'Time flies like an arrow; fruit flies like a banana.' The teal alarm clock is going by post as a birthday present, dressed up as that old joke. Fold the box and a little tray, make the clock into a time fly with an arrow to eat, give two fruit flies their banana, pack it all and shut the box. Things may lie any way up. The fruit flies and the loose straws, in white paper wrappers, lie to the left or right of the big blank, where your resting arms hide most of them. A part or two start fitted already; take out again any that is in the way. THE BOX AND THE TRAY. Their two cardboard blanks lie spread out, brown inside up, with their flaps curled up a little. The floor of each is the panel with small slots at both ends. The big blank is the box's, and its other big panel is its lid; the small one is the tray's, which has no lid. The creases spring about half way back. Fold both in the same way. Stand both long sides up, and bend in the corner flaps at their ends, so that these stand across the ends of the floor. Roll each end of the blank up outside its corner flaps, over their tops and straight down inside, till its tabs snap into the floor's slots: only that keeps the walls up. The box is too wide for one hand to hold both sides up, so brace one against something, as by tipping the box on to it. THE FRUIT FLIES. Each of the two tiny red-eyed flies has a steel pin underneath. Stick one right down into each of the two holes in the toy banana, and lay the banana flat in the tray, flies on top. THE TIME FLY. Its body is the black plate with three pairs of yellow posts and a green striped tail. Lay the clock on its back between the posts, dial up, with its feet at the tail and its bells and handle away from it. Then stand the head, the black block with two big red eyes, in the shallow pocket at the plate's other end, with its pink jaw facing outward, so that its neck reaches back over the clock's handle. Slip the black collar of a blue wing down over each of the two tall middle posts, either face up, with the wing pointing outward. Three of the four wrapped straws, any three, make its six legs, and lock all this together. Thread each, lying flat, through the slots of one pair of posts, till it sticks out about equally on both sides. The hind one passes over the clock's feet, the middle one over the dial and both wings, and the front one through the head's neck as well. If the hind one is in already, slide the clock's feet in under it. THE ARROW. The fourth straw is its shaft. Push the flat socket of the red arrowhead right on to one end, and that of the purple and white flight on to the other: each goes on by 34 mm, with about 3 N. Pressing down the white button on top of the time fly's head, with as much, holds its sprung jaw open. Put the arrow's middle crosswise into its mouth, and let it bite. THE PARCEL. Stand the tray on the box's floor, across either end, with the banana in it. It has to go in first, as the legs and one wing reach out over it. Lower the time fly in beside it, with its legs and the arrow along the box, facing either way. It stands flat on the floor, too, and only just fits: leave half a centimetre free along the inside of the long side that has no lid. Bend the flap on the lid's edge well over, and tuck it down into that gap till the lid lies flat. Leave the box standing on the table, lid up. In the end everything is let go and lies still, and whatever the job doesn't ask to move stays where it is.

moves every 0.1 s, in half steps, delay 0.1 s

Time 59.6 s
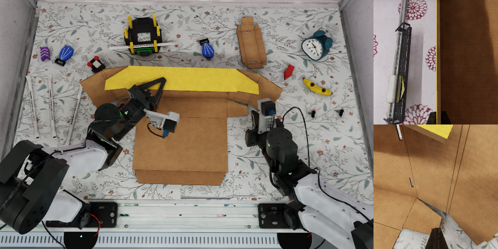C572 R550701327479541589597501522000 L486673340567499574499600502003

R516538470481488493500 L498512499
R524528475485490494500 L500512500
R521520478489492496500 L500512500
R513522477489490496500 L498512499
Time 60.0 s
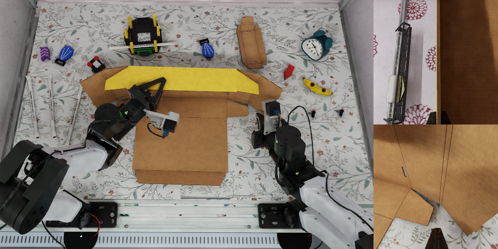C572 R555703326478547586597500525000 L486673340567499574499600502003

R509522476489490496500 L498512499
R512520479489492496500 L500512500
R512516481490494498500 L500510500
R506514483492494499500 L500510500
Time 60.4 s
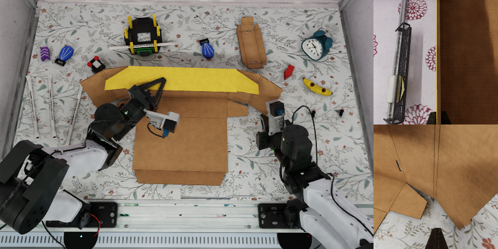C572 R558703325477550584596499527000 L486673339567499574499600502003

R499512485494494500500 L500512500
R494510487496494499500 L500512500
R494508487 L498510499
R495506490 L498510499
